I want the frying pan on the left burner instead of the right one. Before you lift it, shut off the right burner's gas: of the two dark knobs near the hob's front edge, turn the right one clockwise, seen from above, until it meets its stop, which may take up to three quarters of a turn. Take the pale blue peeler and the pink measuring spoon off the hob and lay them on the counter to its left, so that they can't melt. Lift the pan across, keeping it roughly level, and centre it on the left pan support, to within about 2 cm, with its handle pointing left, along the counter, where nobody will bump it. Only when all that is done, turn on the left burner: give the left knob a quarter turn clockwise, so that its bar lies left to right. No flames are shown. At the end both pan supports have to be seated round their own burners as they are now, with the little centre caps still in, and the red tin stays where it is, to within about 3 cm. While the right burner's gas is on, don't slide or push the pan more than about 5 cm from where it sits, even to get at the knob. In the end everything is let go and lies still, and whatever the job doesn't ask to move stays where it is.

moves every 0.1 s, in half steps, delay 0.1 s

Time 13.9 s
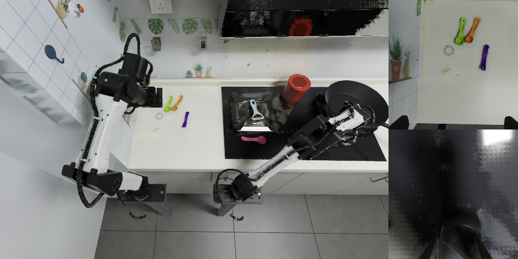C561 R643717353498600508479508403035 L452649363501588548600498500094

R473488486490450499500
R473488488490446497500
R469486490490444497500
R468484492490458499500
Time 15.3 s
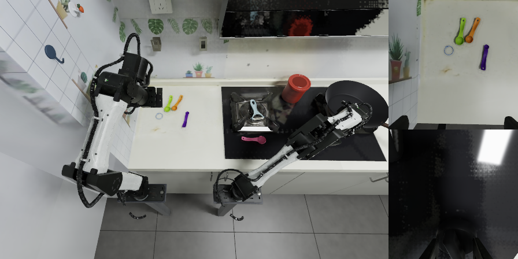C561 R644718352502600504515504401035 L452649363501588548600498500094

R473484490496500506500
R473484490496500506500
R473484490496500506500
R473484490496500506500
R473484490496500506500
R473484490496500506500
R476484493498500506500
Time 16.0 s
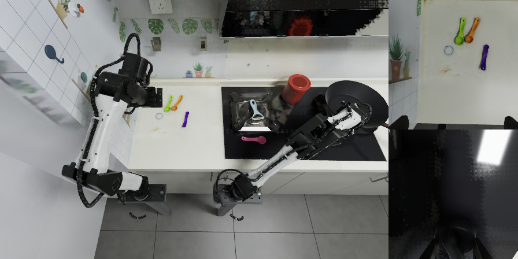C561 R643718351502600504516503401035 L452649363501588548600498500094

R480484497
R486484499
R488488499
R488490499
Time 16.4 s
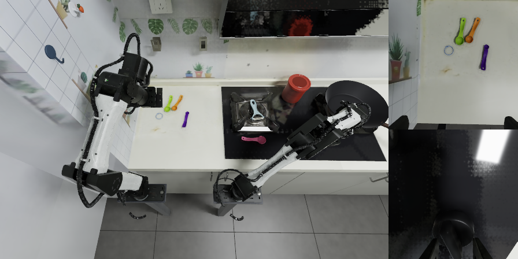C561 R641717351501600503516503401035 L452649363501588548600498500094

R490490499
R490490499
R490488499
R494492502500496502495
R498496504500494502495
R500498504500492502500
R500498504500494502491
R500498504500496502495
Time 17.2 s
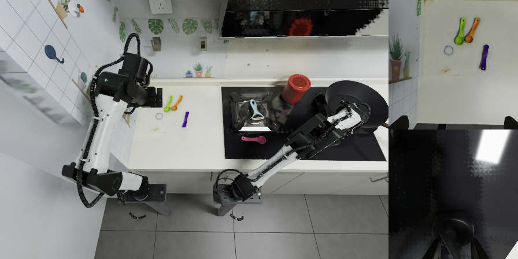C561 R641717351501600503518502402029 L452649363501588548600498500094

R500496504500498502491
R500498504500498502491
R500498504500498502491
R502498500500498502492
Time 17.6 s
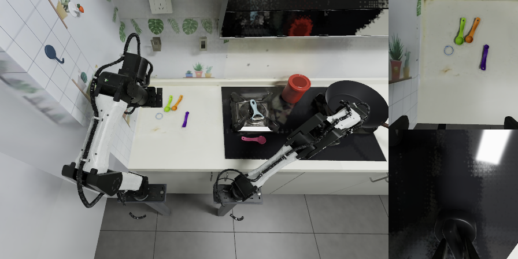C561 R641717351501600503519503402016 L452649363501588548600498500094

R502498498500500502493
R502498498500500502495
R502498496500500502495
R502498496500500502495
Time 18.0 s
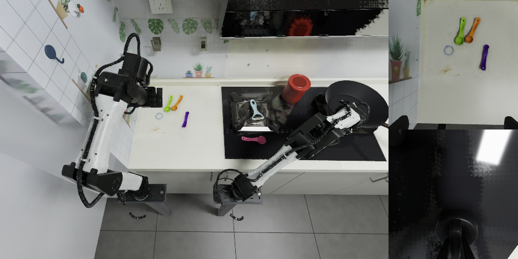C561 R641717352501600503519503402011 L452649363501588548600498500094

R502498496500500502495
R502498496500544504506
R502498496502590506500
R502498498502628506500
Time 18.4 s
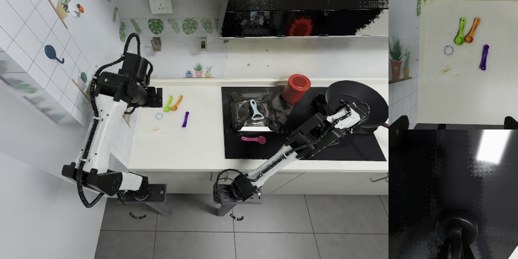C561 R641717352501600503512503401011 L452649363501588548600498500094

R502498496502648506500
R502498496503658508500
R502498494503662508500
R500498496509636513500
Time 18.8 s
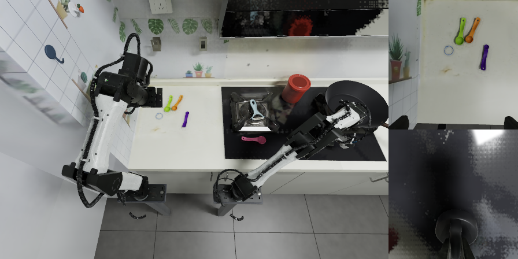C561 R641717352502600503450504414011 L452649363501588548600498500094

R500498498515608515500
R500498498521584517500
R500498498527574520500
R500498498533568522500
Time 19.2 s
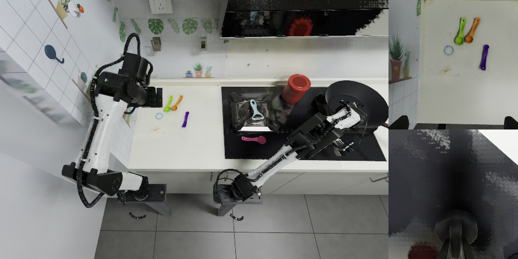C561 R641717353501600506415504448011 L452649363501588548600498500094

R500498500535566522500
R500498500533562524500
R500498502532560526500
R500498502532560528500
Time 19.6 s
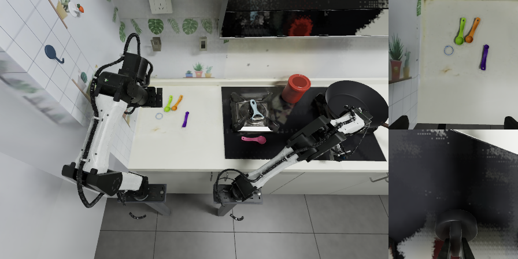C561 R642717353497598519404502474010 L452649363501588548600498500094

R500498504532560528500
R500498504525550524500
R500498504519540519500
R500498502513530517500
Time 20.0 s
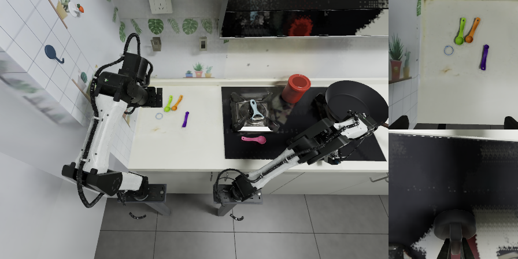C561 R642717353494596529400496494010 L452649363501588548600498500094

R500498502511524513500
R500500502511520513500
R500498502511518511500
R500498502511518511500
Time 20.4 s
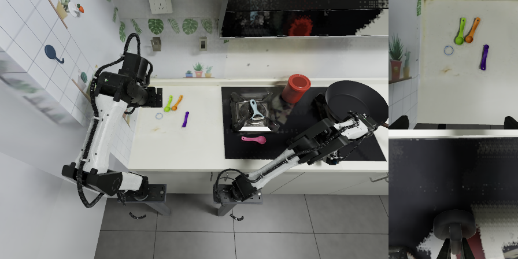C561 R642717353494595530400493501011 L452649363501588548600498500094

R500500502511518511500
R500500502511518511500
R500498502511518511500
R500498502511518511500
R500500502511518511500
R500498502511518511500
R500498502511518511500
R500498502521518511490
R500498502531520514490
R500496504539522514490
R500496506545522517490
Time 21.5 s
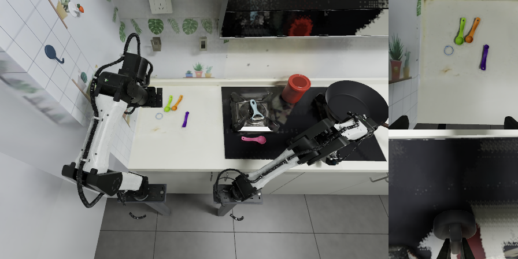C561 R642717353495594533400494501011 L452649363501588548600498500094

R500496506539522516490
R500496506531520518490
R500496504525518518490
R500496504523518517490
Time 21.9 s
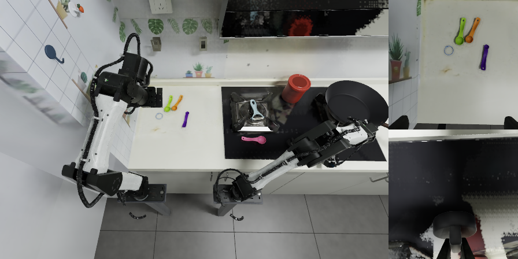C561 R642717353495591541400493502011 L452649363501588548600498500094

R500496504521518517490
R500496504521518515490
R500496504521518515490
R500496504521518515490
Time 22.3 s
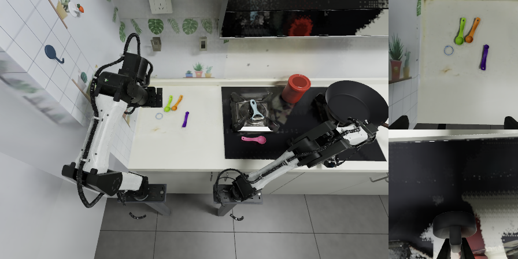C561 R642717353495591542400493502011 L452649363501588548600498500094

R500496504519518517490
R500496504519518517490
R500496504517518515490
R500496504517518515490
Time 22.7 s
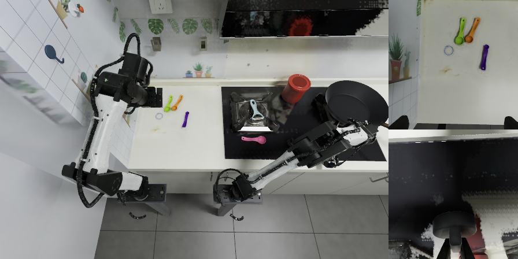C561 R642717353495590543400493503011 L452649363501588548600498500094

R500496504517516515490
R500496504517516515490
R500496504515516515490
R500496504515516515490
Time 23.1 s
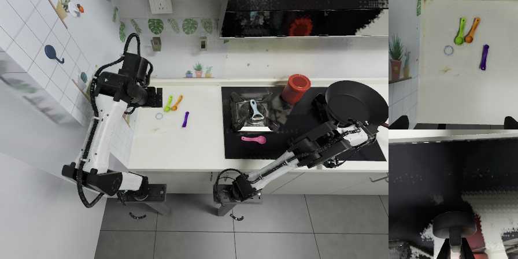C561 R642717353495590544400493503011 L452649363501588548600498500094

R500496504515516515490
R500496504515516515490
R500496504515516515490
R500496504515516515490
R500496506515516515490
R500496506513516515490
R500496506509516513490
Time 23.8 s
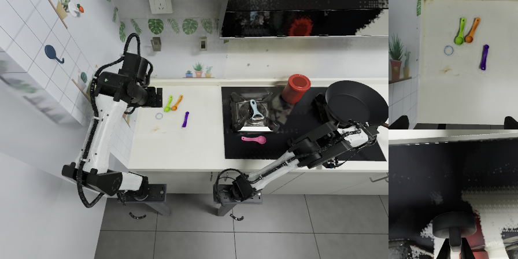C561 R642717353494589546400492503011 L452649363501588548600498500094

R500496506509514513490
R500496506507514512490
R500496506507514512490
R500496504507514512490
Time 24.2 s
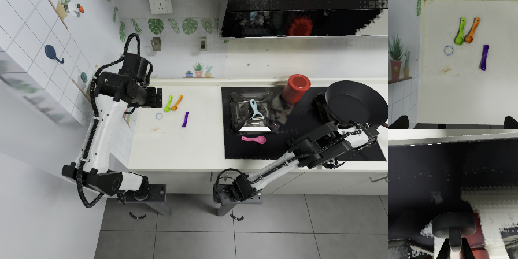C561 R642717353494588547400491503011 L452649363501588548600498500094

R500488506507514512514
R500478506507514512500
R500456506503510508517
R493440512498498500506
R475430518491480489522
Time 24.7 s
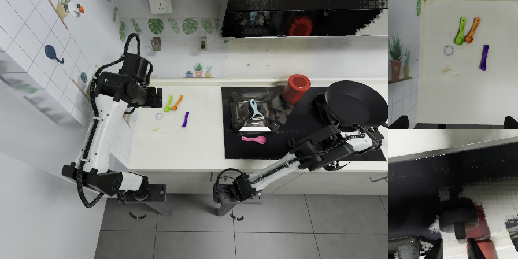C561 R644714351494586551402486511027 L452649363501588548600498500094

R457428517485466479520
R435434516482454471518
R421444519476444462508
R403470514472438462506
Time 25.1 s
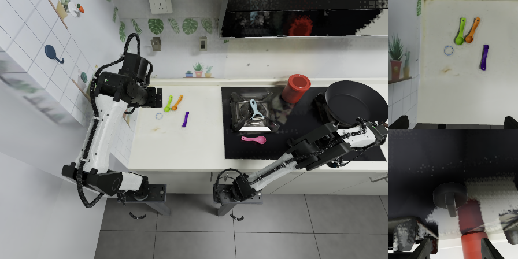C561 R640705352495586550401491506053 L452649363501588548600498500094

R403488510470436460500
R407498508471434458500
R417496509471434454500
R421494511473432452500
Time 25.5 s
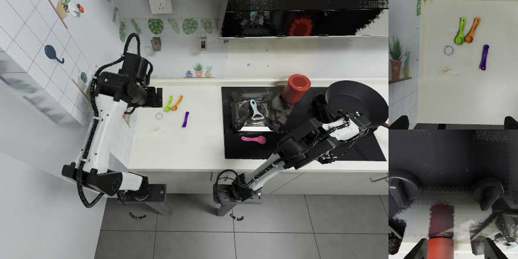C561 R623703353493591541401499484057 L452649363501588548600498500094

R423492509473432452500
R425494507473432454500
R428494506473432454500
R428496506473432456500
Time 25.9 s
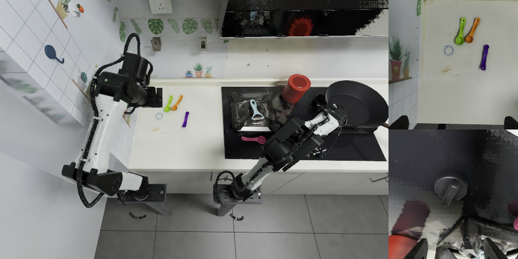C561 R609703354495594533407508463057 L452649363501588548600498500094

R426496503473432458500
R426494503470434460500
R426494501470434460500
R426494499470434462500
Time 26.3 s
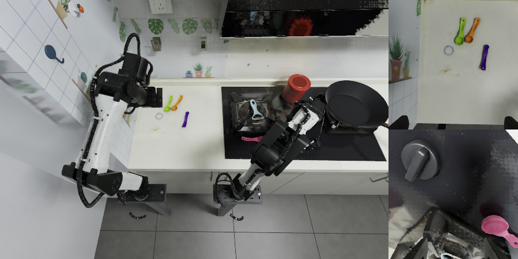C561 R593703356499597523423514438057 L452649363501588548600498500094

R424496493468434464500
R427498489468434466500
R431500486466436470500
R455498481472448474500
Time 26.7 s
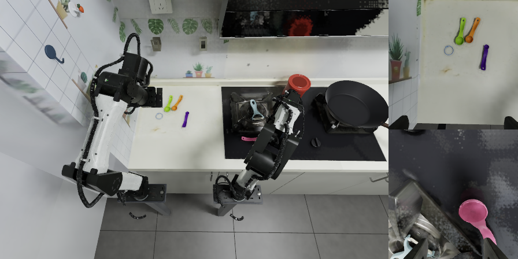C561 R579704358503599515443514419057 L452649363501588548600498500094

R465502480472450474500
R471506478472452474500
R467508480474450474500
R479506483477456479500
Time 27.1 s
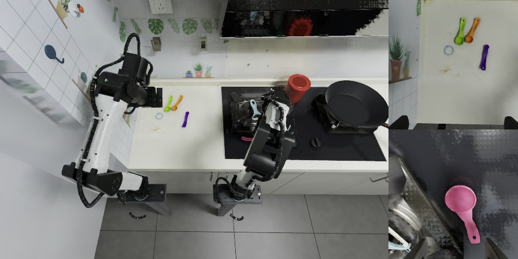C561 R571705358506599509456510411057 L452649363501588548600498500094

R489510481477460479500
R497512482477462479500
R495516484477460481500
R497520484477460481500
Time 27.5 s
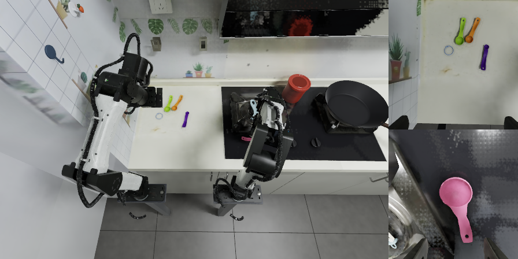C561 R568706358508600506464508407057 L452649363501588548600498500094

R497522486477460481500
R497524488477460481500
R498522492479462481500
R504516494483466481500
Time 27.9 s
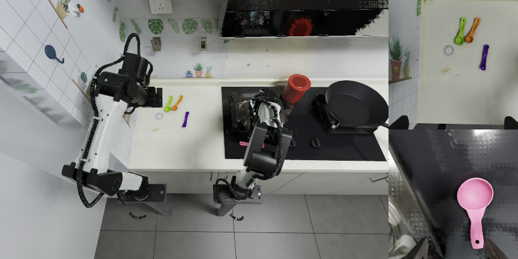C561 R566709356508600502471504405057 L452649363501588548600498500094

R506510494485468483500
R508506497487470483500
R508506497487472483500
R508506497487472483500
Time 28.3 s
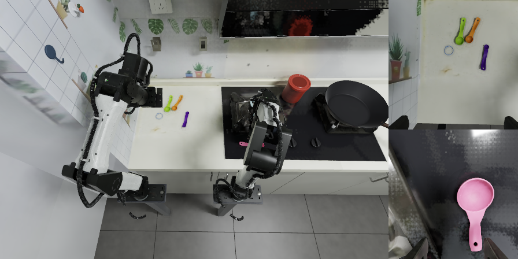C561 R566710356509600500473503404057 L452649363501588548600498500094

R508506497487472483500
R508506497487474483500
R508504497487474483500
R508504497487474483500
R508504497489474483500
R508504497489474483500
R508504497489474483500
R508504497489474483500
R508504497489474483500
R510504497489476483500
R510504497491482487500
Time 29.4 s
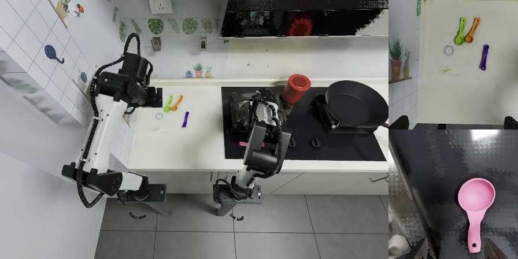C561 R566710356510599499477502403057 L452649363501588548600498500094

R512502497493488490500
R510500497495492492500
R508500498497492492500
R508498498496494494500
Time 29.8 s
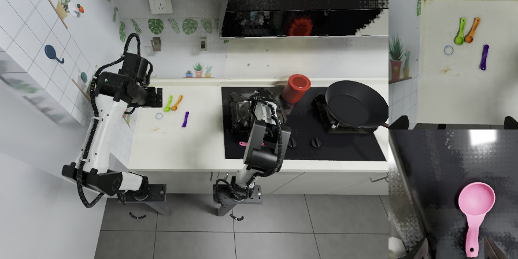C561 R566710356513599497482500402057 L452649363501588548600498500094

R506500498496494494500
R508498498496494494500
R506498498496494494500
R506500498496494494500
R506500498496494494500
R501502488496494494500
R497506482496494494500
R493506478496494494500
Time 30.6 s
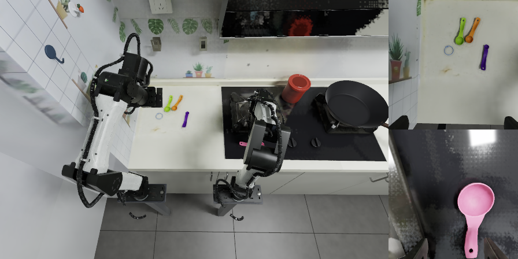C561 R566711355514599496483499402057 L452649363501588548600498500094

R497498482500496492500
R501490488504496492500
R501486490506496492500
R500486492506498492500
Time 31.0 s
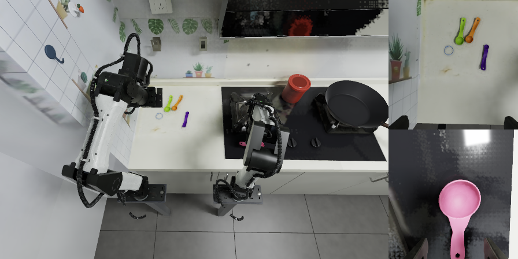C561 R564714351513599493484495401057 L452649363501588548600498500094

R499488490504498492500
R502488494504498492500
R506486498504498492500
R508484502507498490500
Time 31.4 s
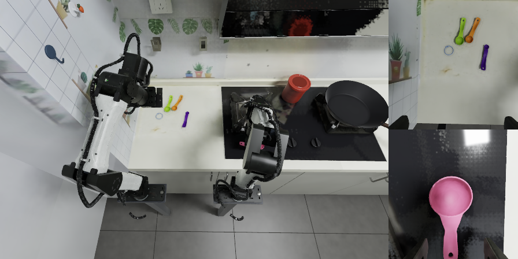C561 R563714349513599493485495401057 L452649363501588548600498500094

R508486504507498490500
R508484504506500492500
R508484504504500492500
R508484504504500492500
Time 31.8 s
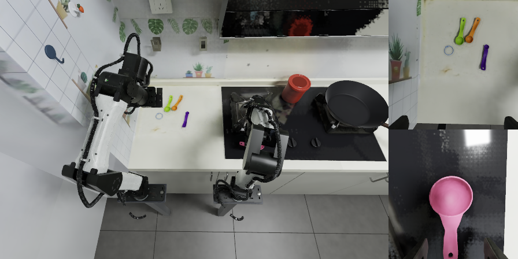C561 R563714349514599494485496401057 L452649363501588548600498500094

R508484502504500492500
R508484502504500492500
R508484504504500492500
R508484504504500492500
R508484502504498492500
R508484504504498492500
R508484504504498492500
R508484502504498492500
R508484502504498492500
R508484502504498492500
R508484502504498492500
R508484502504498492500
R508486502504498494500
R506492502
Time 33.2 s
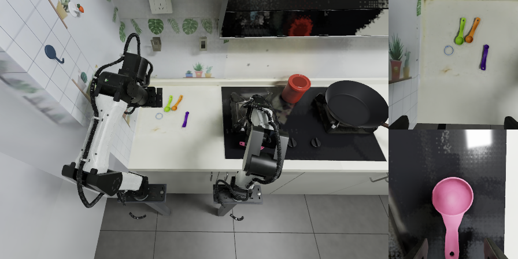C561 R563713349516599495485498401057 L452649363501588548600498500094

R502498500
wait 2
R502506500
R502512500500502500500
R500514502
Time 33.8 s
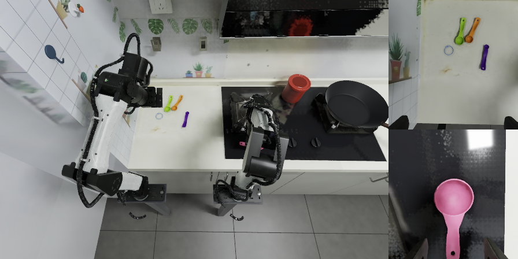C561 R564713349517599496485499401057 L452649363501588548600498500094

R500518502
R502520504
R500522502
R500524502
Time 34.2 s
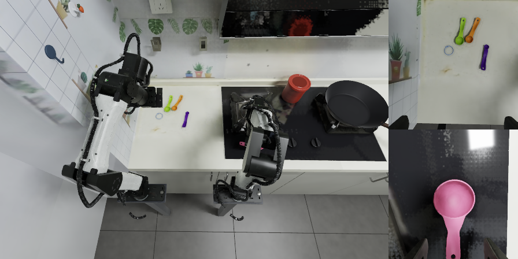C561 R564714349517598497485500401057 L452649363501588548600498500094

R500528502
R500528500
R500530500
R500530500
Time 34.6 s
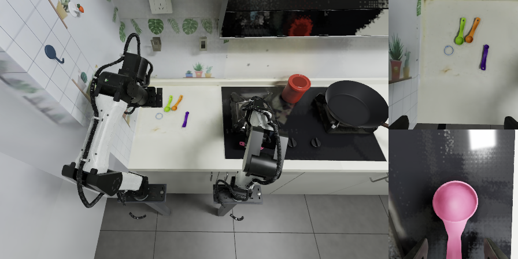C561 R564716350517598498485500401057 L452649363501588548600498500094

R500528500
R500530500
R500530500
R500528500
